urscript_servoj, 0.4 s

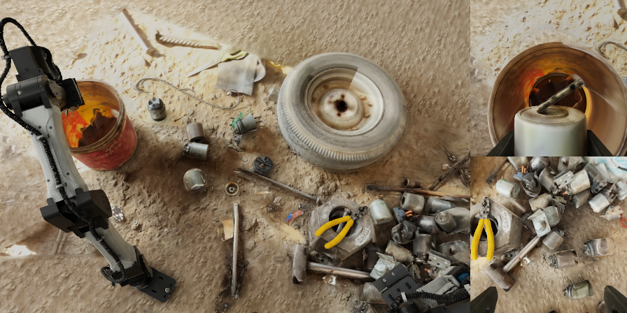R joints -43 77 100 -84 -6 -12, 217 -386 327, 41 -23 -88, -48 -87 0, 94. L joints 47 110 132 -77 -2 1, 304 547 318, 35 44 -83, 74 -67 -4, 58. Camera 50 -70 1072, 36 17 -92, 43 -90 0
servoj([-0.7431, 1.3496, 1.7371, -1.4732, -0.1066, -0.2130]) # right
rq_move(0) # right
servoj([0.8257, 1.9280, 2.2971, -1.3456, -0.0312, 0.0151]) # left
rq_move(96) # left

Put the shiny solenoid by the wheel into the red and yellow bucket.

servoj([0.8105, 2.0357, 2.1068, -1.2814, -0.1624, 0.0379]) # left
rq_move(209) # left
